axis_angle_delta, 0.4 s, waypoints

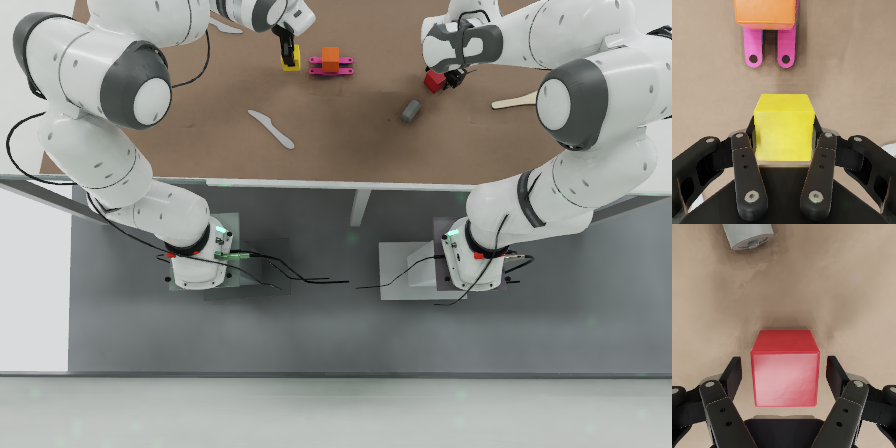R 457 -293 33, 0 -1 -100, 79 61 -1, 76. L 490 138 84, -1 -2 -100, -100 -3 1, 51. Camera -216 12 1028, 22 -1 -97, 1 -100 1

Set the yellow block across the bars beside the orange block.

right position: 0.0 0.0 0.0; rotation: -0.25 0.97 0.00 0.1; gripper: 7.6
left position: 1.5 -4.6 -1.4; rotation: 0.67 -0.24 -0.70 2.2; gripper: 1.0
